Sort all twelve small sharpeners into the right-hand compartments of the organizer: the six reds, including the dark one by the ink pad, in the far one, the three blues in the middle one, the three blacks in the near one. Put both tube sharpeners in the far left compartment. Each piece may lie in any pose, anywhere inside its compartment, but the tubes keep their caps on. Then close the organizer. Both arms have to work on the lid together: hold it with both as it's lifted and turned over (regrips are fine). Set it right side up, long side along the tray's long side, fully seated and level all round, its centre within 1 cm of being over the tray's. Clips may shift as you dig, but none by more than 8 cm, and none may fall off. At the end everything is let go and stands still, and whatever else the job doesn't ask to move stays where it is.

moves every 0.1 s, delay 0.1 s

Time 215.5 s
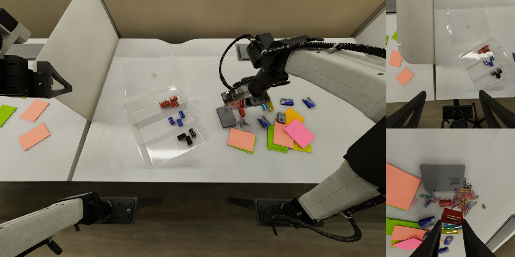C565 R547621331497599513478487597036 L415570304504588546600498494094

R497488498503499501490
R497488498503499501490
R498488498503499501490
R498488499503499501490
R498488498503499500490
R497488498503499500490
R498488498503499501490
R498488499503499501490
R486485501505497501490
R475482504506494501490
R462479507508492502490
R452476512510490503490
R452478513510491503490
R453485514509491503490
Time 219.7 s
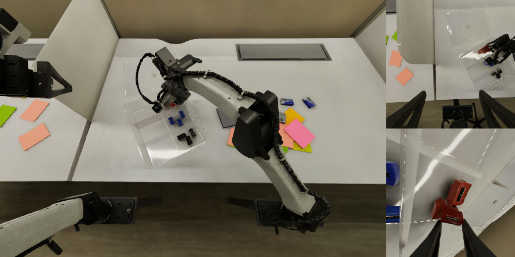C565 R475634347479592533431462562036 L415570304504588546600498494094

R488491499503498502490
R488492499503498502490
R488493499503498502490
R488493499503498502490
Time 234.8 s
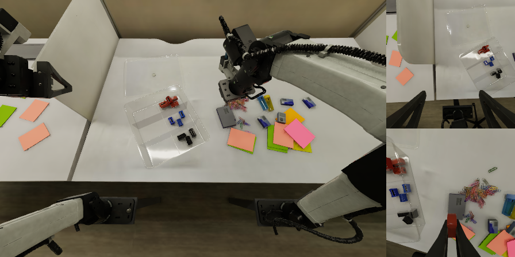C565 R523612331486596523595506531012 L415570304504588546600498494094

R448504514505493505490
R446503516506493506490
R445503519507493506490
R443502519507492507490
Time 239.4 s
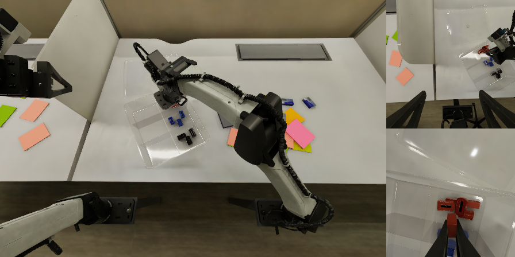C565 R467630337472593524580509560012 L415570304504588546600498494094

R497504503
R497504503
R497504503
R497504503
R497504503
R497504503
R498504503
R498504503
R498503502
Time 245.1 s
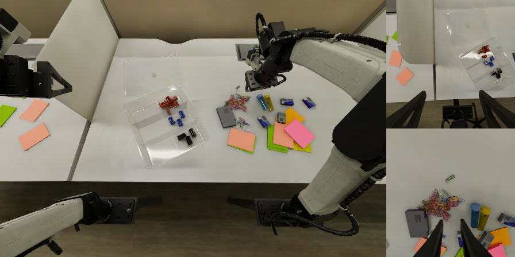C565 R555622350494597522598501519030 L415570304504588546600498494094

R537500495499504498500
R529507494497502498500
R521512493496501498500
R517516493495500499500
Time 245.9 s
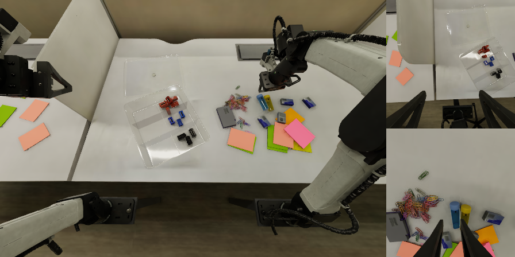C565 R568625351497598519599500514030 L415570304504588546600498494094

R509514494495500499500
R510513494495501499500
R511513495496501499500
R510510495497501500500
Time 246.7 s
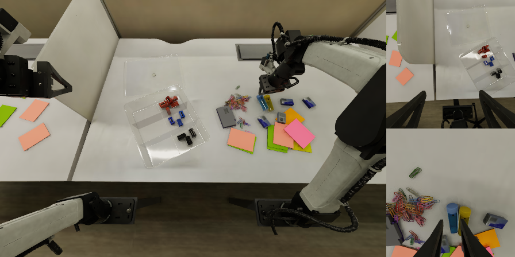C565 R570629351498599516599500515030 L415570304504588546600498494094

R506505494497501500500
R506505494497501500500
R506505494497501500500
R505505494497501500500
R505504494
R503503495
R501503495
R501503494
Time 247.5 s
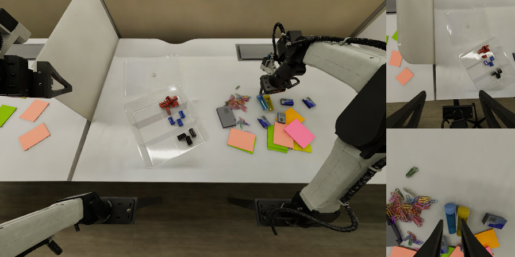C565 R571630351498599516599500514030 L415570304504588546600498494094

R501503495
R501502495
R501502495
R501502495
R501502495
R501502495
R501502495
R501502495
R501502496
R500502496
R500502496
R499502496
R499502496
R499502496
R500502496
R499502496
R499502496
R498510494496497499500
R497517492495494499500
R497517492494494499500
R497518491494495499500
R497516493495497499500
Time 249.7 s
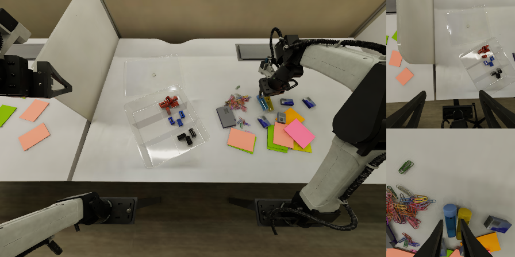C565 R572634350498599512598500518030 L415570304504588546600498494094

R497514493495498500500
R498514493495499500500
R498514494496499500500
R498512495496499500500
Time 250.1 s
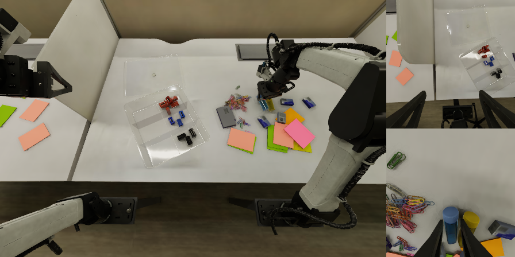C565 R572638349498600508598500519030 L415570304504588546600498494094

R498509496497499500500
R498509496497499500500
R498508497
R498506498
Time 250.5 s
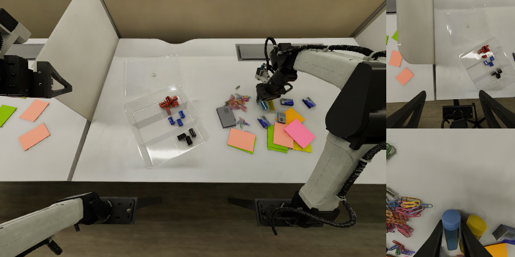C565 R572640348498600506598501519030 L415570304504588546600498494094

R498505498
R498505498
R498505498
R498505498
R497505498
R498505498
R498505498
R498505498
R498505498
R498505498
R498505498
R498505498
R498505498498500500483
R498504498498500500483
R499504498499500499490
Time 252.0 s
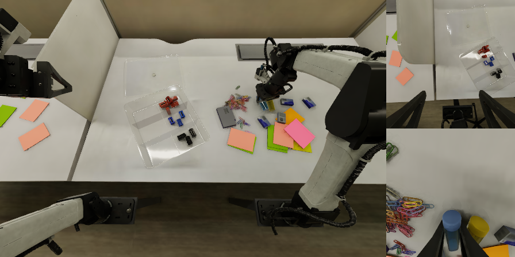C565 R571640348497600506598502520024 L415570304504588546600498494094

R501504499499500498491
R501504499499500498491
R501504498499500498491
R501487499503500499490
R501469499507500499490
R501453499511500499490
R501436501515500499490
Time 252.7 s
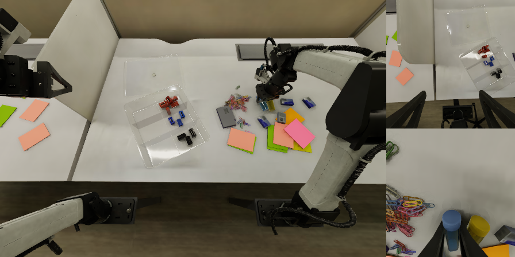C565 R571640347497600505598502520023 L415570304504588546600498494094

R501427506518500499490
R501426507519500499490
R501444504514500499490
R501462501509500499490
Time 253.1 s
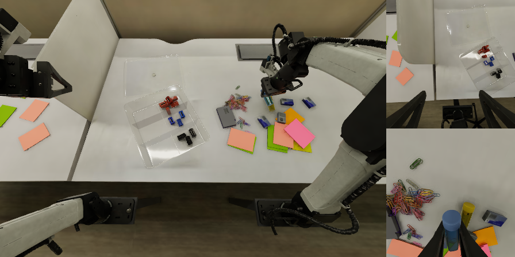C565 R571627348497599517598500520023 L415570304504588546600498494094

R501473500506500499490
R501475500506500499490
R501475500506500499490
R501475501506500499490
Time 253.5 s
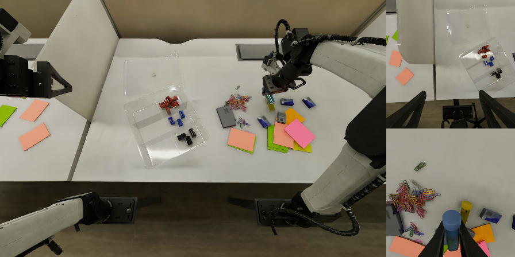C565 R571626347497598518598500520023 L415570304504588546600498494094

R501473502506500499490
R501473502507501499490
R501473502507501499490
R501473502507501499490
R501472503507500499490
R501472503507500499490
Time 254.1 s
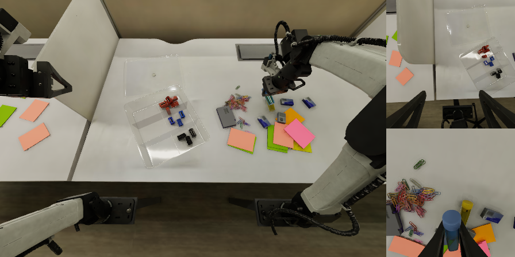C565 R571626347497598517598500520023 L415570304504588546600498494094

R501473503506500499490
R501474503506501499490
R500500500500500500490
hold
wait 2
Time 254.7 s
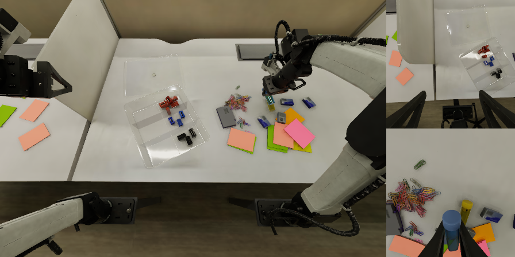C565 R571626347497598517598500520023 L415570304504588546600498494094

R500498500
R500498500
R489493499501499501490
R477489498502498502490
R465483498504496503490
R457478497505496504490
R458473497506497505490
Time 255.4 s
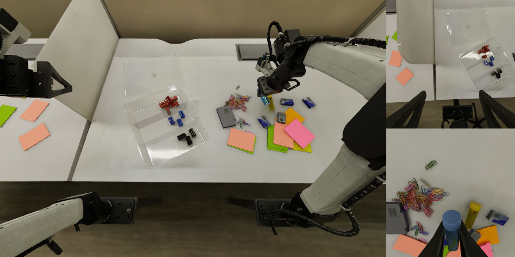C565 R564626346495598517597500525023 L415570304504588546600498494094

R459467497507498506490
R460463498508499507490
R458460498509499507490
R470464500508501506490
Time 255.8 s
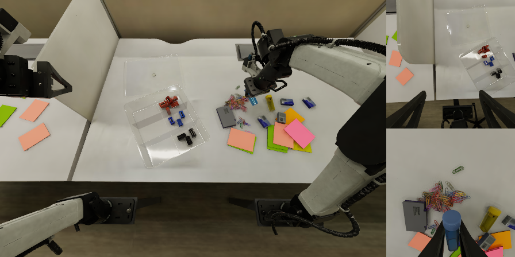C565 R550624344491598518595503532023 L415570304504588546600498494094

R468465501509500506490
R465465502509500507490
R458463502510498508490
R466464503510499507490
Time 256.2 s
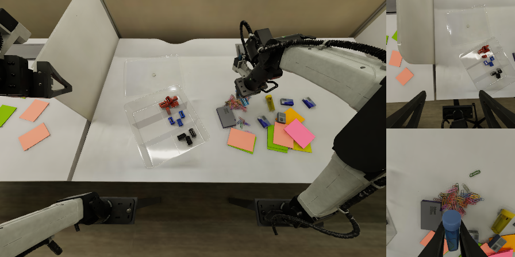C565 R540622341488598518594505535023 L415570304504588546600498494094

R465464506512499508490
R463463509513499509490
R454464510515498510490
R461465511514499510490
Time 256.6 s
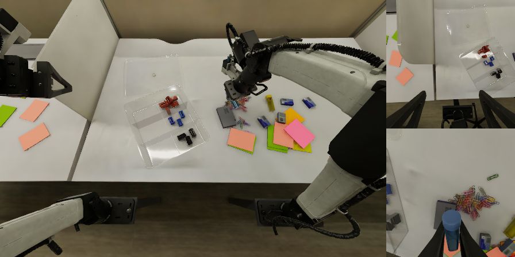C565 R530622338484597518592507540023 L415570304504588546600498494094

R460465512514499511490
R459466513514499511490
R453467512514498512490
R459468512513498511490
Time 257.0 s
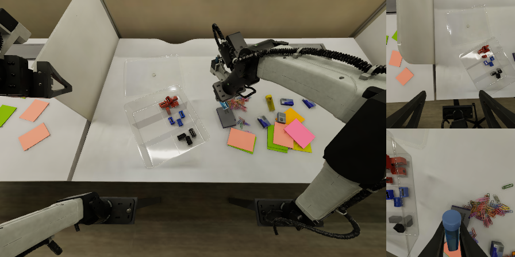C565 R519620337479595522589509544023 L415570304504588546600498494094

R458469513513498511490
R456469514513498511490
R449470514513497512490
R457473515512498511490
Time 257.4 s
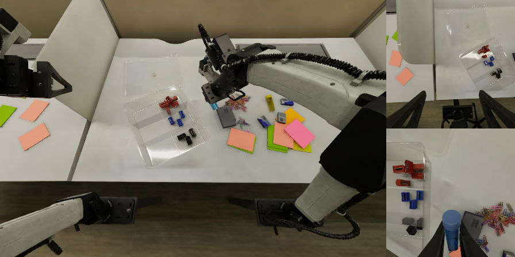C565 R508618335473593525586511550023 L415570304504588546600498494094

R456478515511498511490
R456482515510498511490
R448481514511497511490
R455479513510498511490
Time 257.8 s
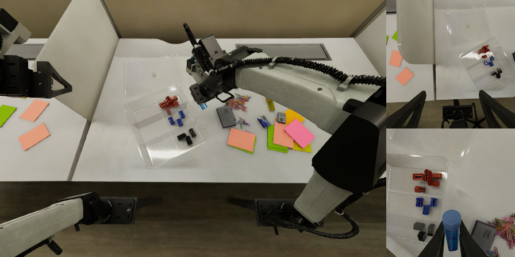C565 R497617335468590528583513555023 L415570304504588546600498494094

R454477512510498511490
R453477514510498512490
R446477514511497513490
R455479512510498511490
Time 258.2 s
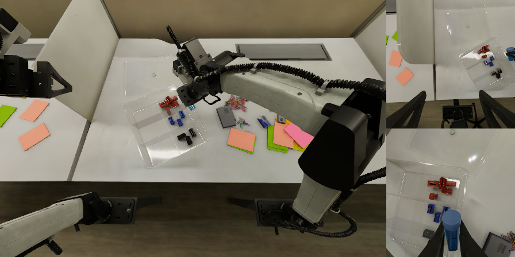C565 R485617334462588529579514560023 L415570304504588546600498494094

R454479511510498511490
R452477512510498512490
R445475513511497513490
R455476512510498512490
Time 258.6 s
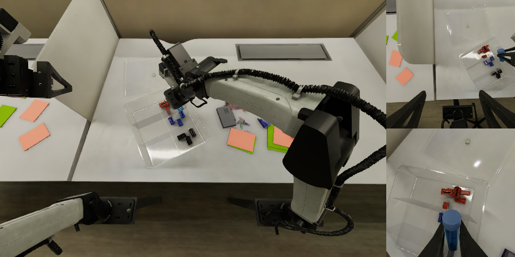C565 R473617332457585530575515565023 L415570304504588546600498494094

R455477511510498512490
R453477511510498512490
R446476513510497513490
R455477511509498512490
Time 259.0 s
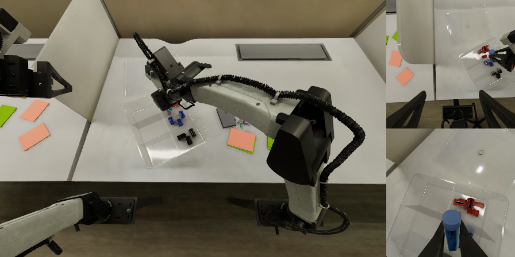C565 R462617331451582531570516569023 L415570304504588546600498494094

R456481509509498511490
R454483509508498511490
R451484511509498512490
R456497508507499509490
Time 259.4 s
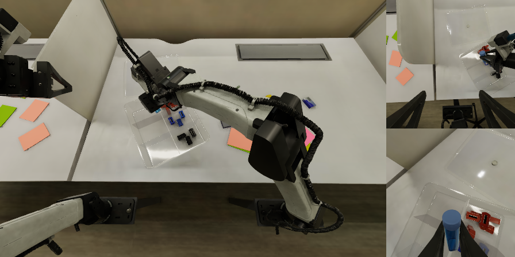C565 R450618331446579531566516573023 L415570304504588546600498494094

R464509507504500506490
R472507509504501506490
R481511511502502505490
R488510510502502504490
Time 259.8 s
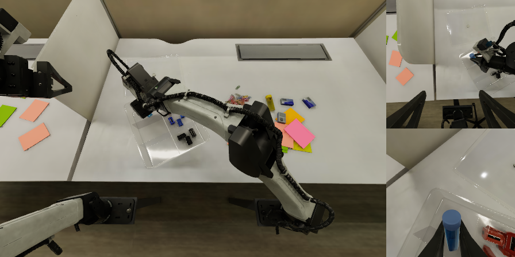C565 R442627329445579528563516576023 L415570304504588546600498494094

R488507511502502504490
R487499512503503505490
R488497513504503505490
R490501511503503504490
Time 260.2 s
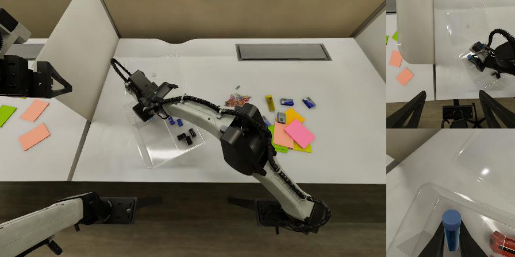C565 R441633329447580527564516575023 L415570304504588546600498494094

R491505509502502503490
R491505509502502503490
R492497508502502504490
R493489508503502505490
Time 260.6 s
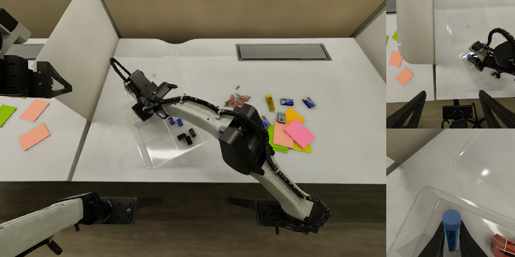C565 R440633330446580528563516575023 L415570304504588546600498494094

R493490508503502505490
R493490508503502505490
R493490508503502504490
R493491508503503504490
R493490508503503504490
R493490508503502505490
R493490508503502505490
R493490508503502505490
R493490508503503504490
R493491508503503504490
R493490508503502505490
R493490508503502505490
R493490508503502505490
R493490508503502505514
R493490508503502504509
R493490508503503504505
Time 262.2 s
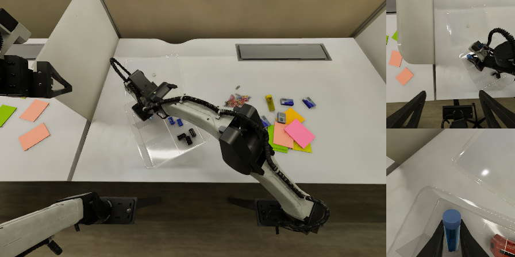C565 R440633330446580528563516575029 L415570304504588546600498494094

R493491508503503504500
R493490508503502505500
R493490508503502505500
R493490508503502505500
R493481508504502506500
R493471509504502508500
R494453509506502510500
R494435509508502512500
R504425509508504513504
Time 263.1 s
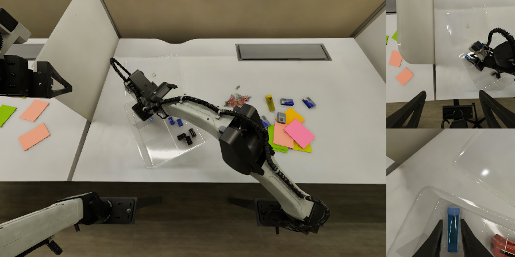C565 R440633330447580528564516575031 L415570304504588546600498494094

R503426510508503513500
R510421511509505514500
R519432514507506512500
R533446516505509508500
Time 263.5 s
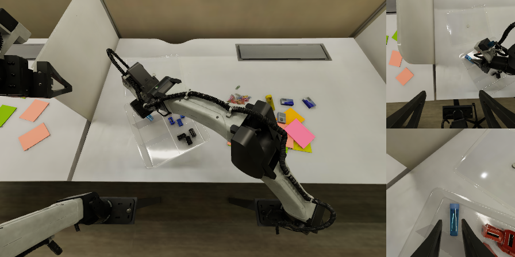C565 R443623328445578529563517576035 L415570304504588546600498494094

R535452520504510508500
R537456521504510507500
R537458519504510507500
R538460518505510506500
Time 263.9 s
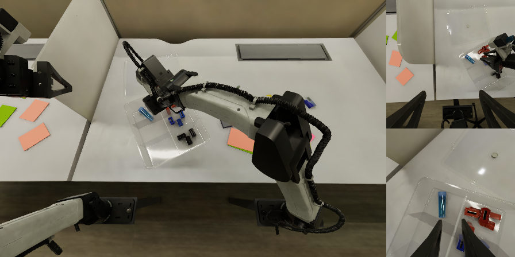C565 R456621330450581530569517570035 L415570304504588546600498494094

R524459516506508507500
R525460517506508507500
R529462517506509506500
R538466515505510504500
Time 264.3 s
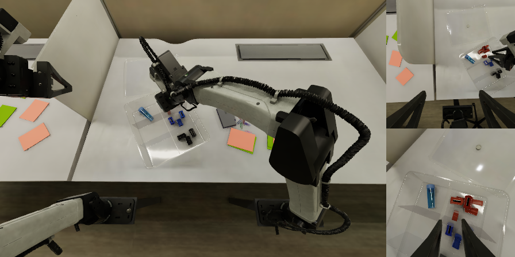C565 R467620332453583531573517566035 L415570304504588546600498494094

R543465518505511503500
R544465519505511503500
R545467517504511502500
R532470512504509502500
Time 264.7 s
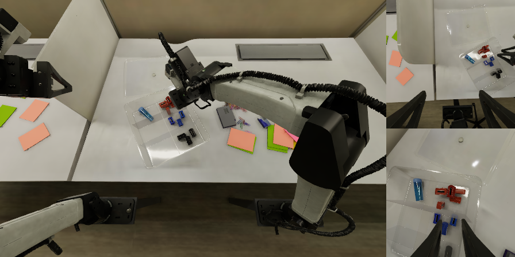C565 R480619334458585532579517559035 L415570304504588546600498494094

R534473510504508500500
R538476510503509499500
R547477509502510497500
R537475510504508499500
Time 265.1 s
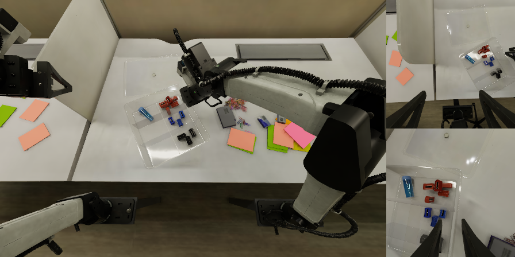C565 R490619336462587532583516554035 L415570304504588546600498494094

R539475511504508498500
R541477510504508497500
R547479509503508496500
R552480510503509495500
